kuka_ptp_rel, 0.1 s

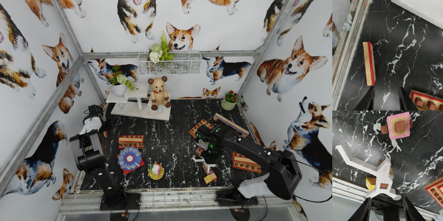R joints 37 82 62 -75 1 5, 170 -178 115, -6 -7 -100, 54 -84 3, 47. L joints 21 106 76 -34 5 3, 417 452 93, 44 9 -90, 28 -96 4, 34. Camera -130 71 884, 65 -2 -76, -3 -100 0

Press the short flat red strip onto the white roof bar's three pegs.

R: GRIP(47.5)
L: PTP_REL {A1 0.55, A2 0.90, A3 0.17, A4 0.42, A5 -0.35, A6 -0.27}
L: GRIP(33.4)
